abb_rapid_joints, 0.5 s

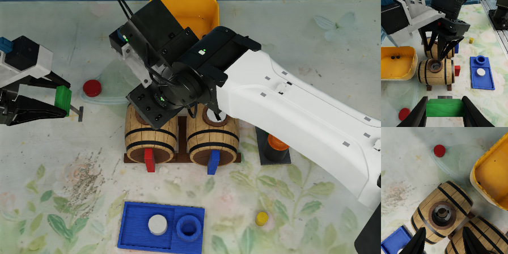R joints 47 117 108 -51 1 0, 355 69 168, 35 35 -87, 72 -69 1, 47. L joints 7 100 88 -82 56 100, 320 201 229, 6 -83 -55, -100 -1 -8, 44. Camera 11 4 730, 46 0 -89, 0 -100 0
T_ROB_R: MoveAbsJ [47.3,117.3,108.3,-50.6,0.9,0.0], vmax, fine, tool0;
T_ROB_R: g_MoveTo 47.4;
T_ROB_L: MoveAbsJ [6.7,100.1,88.3,-82.0,56.1,99.8], vmax, fine, tool0;
T_ROB_L: g_MoveTo 43.7;

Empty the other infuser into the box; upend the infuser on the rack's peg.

T_ROB_R: MoveAbsJ [46.3,116.1,106.4,-46.8,-2.4,-1.1], vmax, fine, tool0;
T_ROB_R: g_MoveTo 47.8;
T_ROB_L: MoveAbsJ [5.6,100.1,88.6,-80.1,54.0,94.6], vmax, fine, tool0;
T_ROB_L: g_MoveTo 0.0;
